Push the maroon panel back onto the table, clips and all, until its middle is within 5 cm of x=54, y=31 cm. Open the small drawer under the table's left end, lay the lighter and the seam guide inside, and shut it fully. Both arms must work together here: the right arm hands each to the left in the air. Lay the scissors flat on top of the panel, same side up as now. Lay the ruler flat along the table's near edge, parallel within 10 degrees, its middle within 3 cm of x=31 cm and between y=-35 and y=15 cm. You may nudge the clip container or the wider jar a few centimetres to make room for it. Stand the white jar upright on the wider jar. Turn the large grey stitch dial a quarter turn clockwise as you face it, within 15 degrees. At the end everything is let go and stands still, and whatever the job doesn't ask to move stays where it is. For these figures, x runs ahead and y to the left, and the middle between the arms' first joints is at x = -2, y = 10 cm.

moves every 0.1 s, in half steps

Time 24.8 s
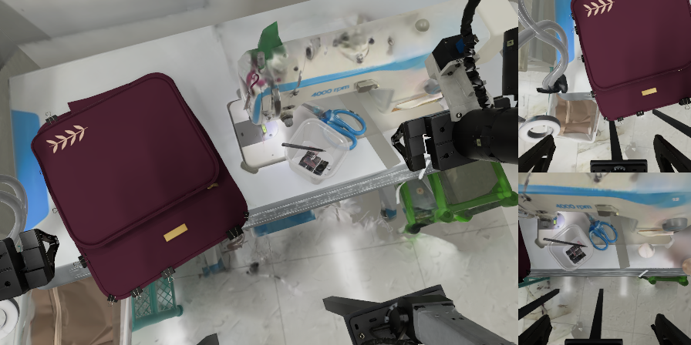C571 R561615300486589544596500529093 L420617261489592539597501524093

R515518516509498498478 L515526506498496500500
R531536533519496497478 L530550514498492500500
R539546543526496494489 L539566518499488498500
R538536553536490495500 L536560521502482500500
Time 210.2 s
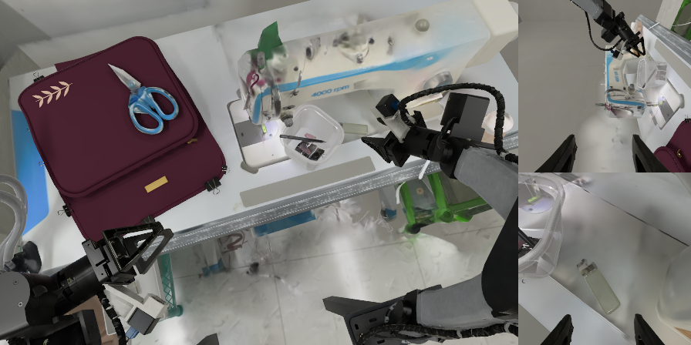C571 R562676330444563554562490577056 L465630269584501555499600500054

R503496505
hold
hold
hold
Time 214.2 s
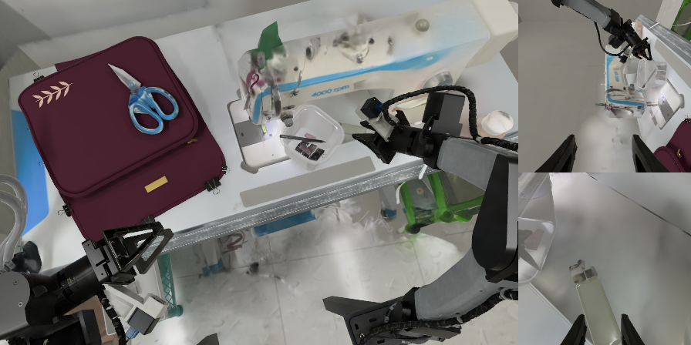C571 R557685334440563549556489582027 L465630269584501555499600500054

R504506499499502498477
R508506502501504496489
R508506502501504496489
R508506502501504496489
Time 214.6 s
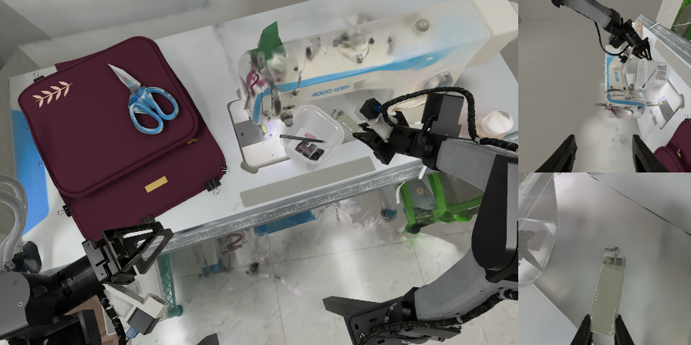C571 R557686334439563549555489582021 L465630269584501555499600500054

R510506502
R510506502
R510506502
R508506502
R508504502
R506504501
R508504500
R506506500
R506506500
R506506500
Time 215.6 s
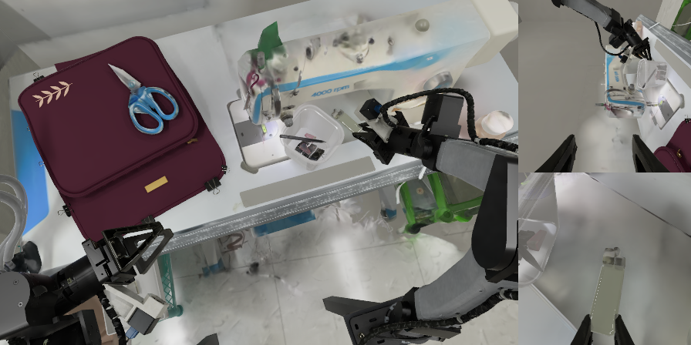C571 R557685334439562549555488582021 L465630269584501555499600500054

R506504500
R506506500
R508506500
R509498496
R511490490
R515480481
R521470472
R530460464
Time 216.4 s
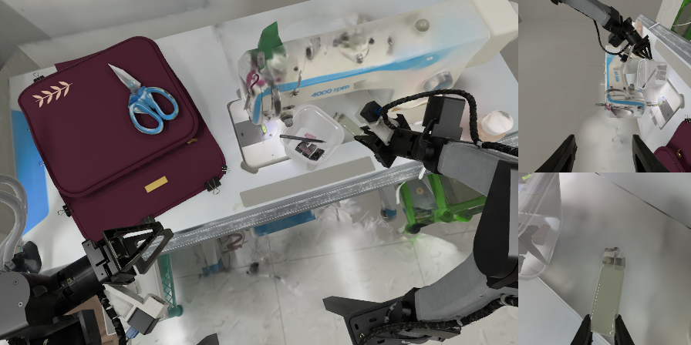C571 R558685332441565549556489582021 L465630269584501555499600500054

R532454463
R528452472
R518452484509494504490
R510452494511494505490
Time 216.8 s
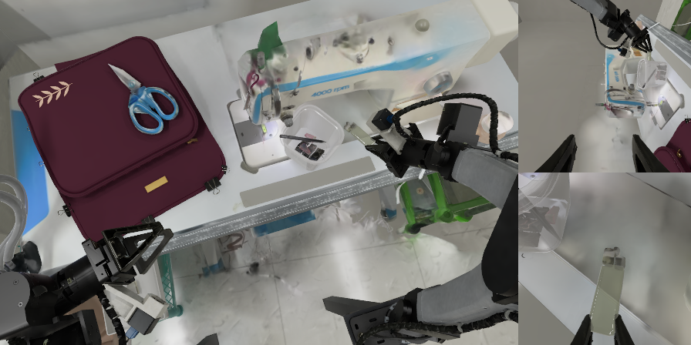C571 R564685325444569546558493581021 L465630269584501555499600500054

R507450498513494505490
R506448500515494506490
R508446502517494506490
R505450505517494506490
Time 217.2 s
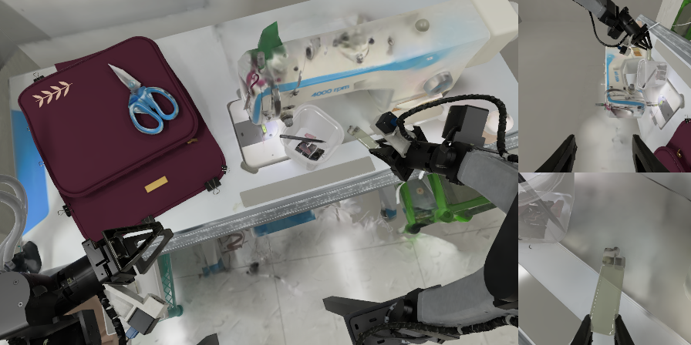C571 R565684323444570546558493581021 L465630269584501555499600500054

R499450510516494508490
R495452513516494508490
R494450515518494509490
R494450515518494509490
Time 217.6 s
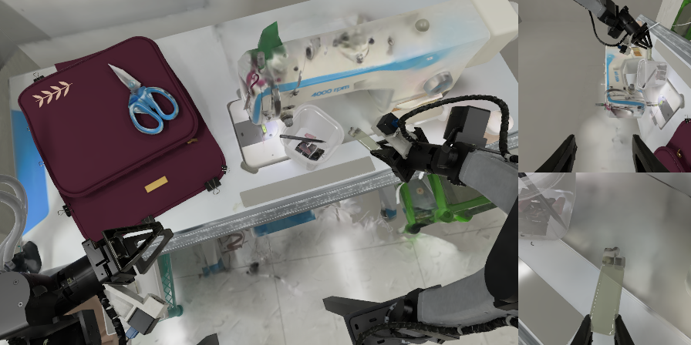C571 R566684322444570545558494581021 L465630269584501555499600500054

R494450517518494509490
R494454515516494508490
R495466513513496507490
R495480511507498504490
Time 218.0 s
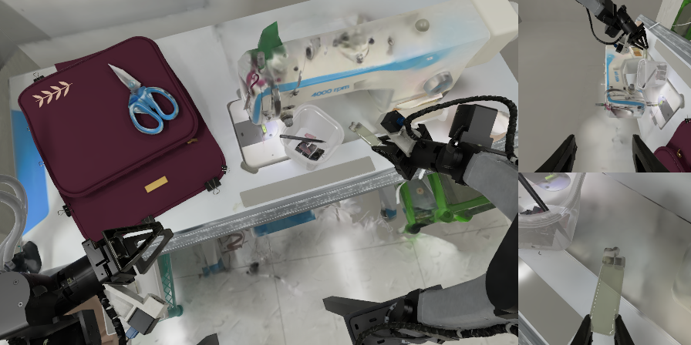C571 R565679323441565548556491582021 L465630269584501555499600500054

R499488510
R502492509
R502494507
R501498504
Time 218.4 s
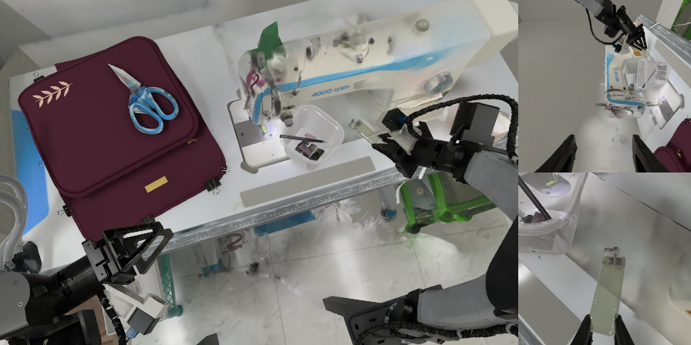C571 R565678324441564548556490582021 L465630269584501555499600500054

hold
hold
hold
R506476485498514508490 L515508508500496500507
R508450467496526517490 L531516516500490500507
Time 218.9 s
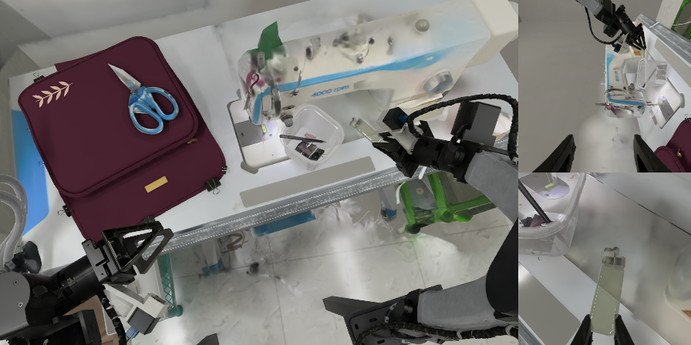C571 R565677324441564549557489582021 L465630269583501555499600500056

R505454464494526517490 L529518516500490500500
R501452455488528524490 L531520518500486500500
R496460450482532531490 L527516523502482500500
R492476449478528530490 L524514520500484500500
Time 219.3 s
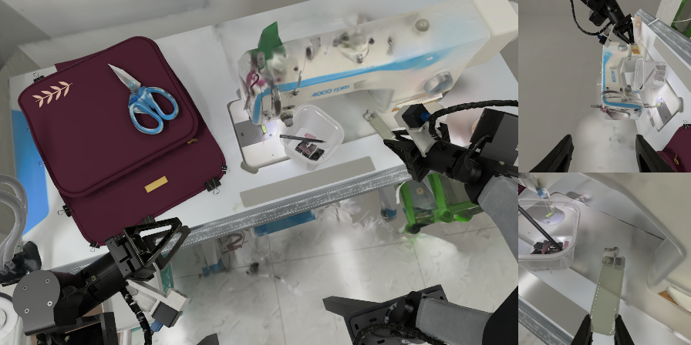C571 R567664319445557561570492571021 L472634272581501558499600499060

R483468446479526534490 L526514521500484500500
R474464446478524540490 L525514525502482500500
R473476446476522537490 L523514522502484499500
R462472445475518541490 L526514521502484499500
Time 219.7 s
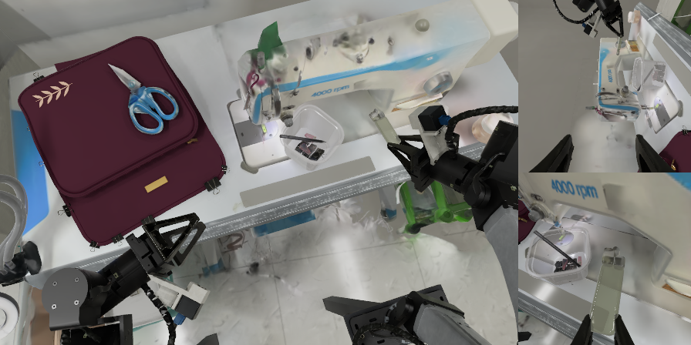C571 R564654313444551566578504563021 L477637274578502563499600498060

R454472447475516543490 L521510522502482499500
R449478448473512543490 L524508520504484499500
R437478449470508544490 L513504516504486499500
R427482453467504547490 L501500513504490501500
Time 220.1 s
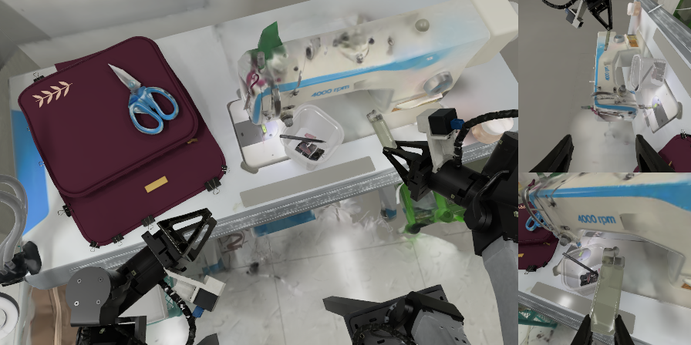C571 R559646308441545567579518558021 L481639276575503566499600497060

R432494458468502544490 L496492507504492499500
R430500458464498545490 L499492504
R428502457462496544490 L502492500
R440506466468496535490 L502492500
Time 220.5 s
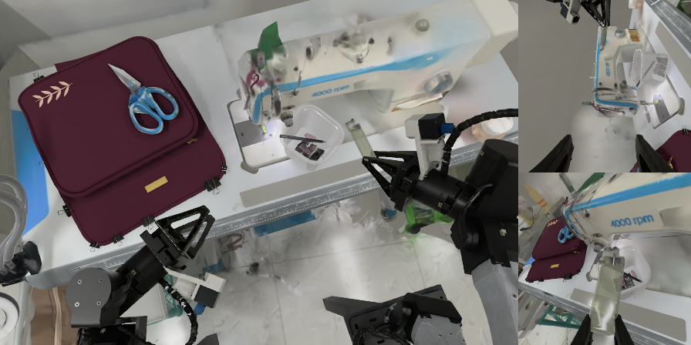C571 R546642300430539559571542556021 L480639277572502569499600498060

R437508465466494535490 L502494499
R433508464464490536490 L503496497
R445510472470492529490
R441508473470490529490
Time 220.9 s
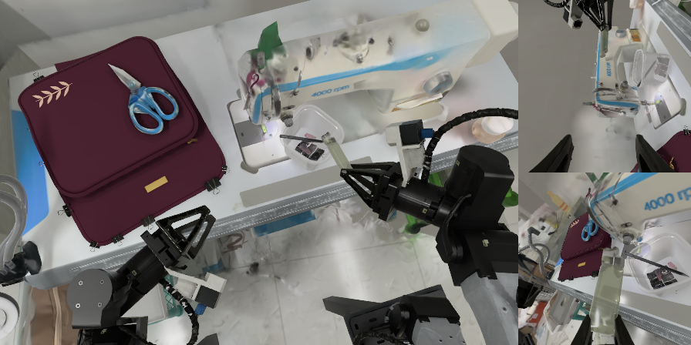C571 R536641294421534550560560553021 L480639277572502569499600498060

R435506473469490531490
R444508478475492527490
R442506477474492529490
R435500479473492532490
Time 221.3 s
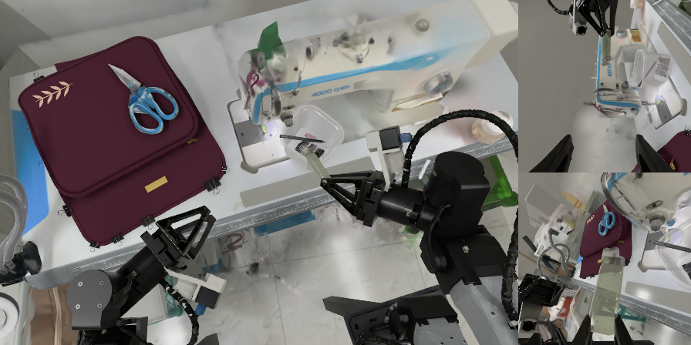C571 R526641289413529540547575548021 L480638277572501569499600499060

R446500484479492528490
R442498483478492530490
R436494486475494533490
R446500486481494526490
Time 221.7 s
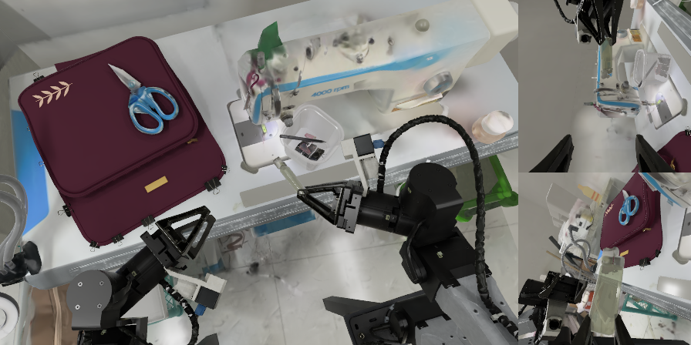C571 R515641283406520528531586541021 L480638277572501569499600499060

R447498489479496526490
R450490495481500528490
R457494497486502523490
R458494496486502523490
